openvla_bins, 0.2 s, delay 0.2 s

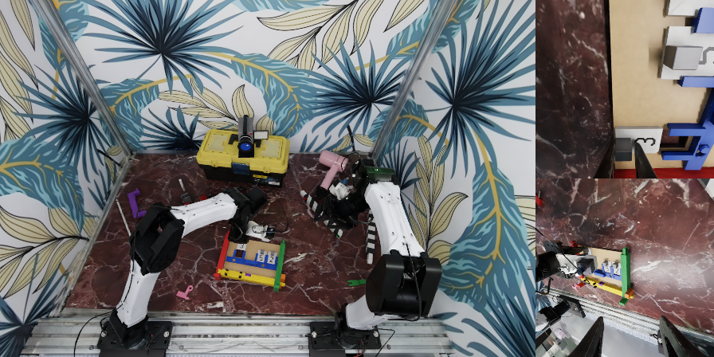R 170 131 784, -50 50 70, 85 44 29, 48. L -91 217 933, -1 62 78, -16 77 -62, 17. Camera 898, 2 -62 -79

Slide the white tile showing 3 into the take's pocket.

128 128 128 128 128 128 135 128 130 127 128 128 128 45
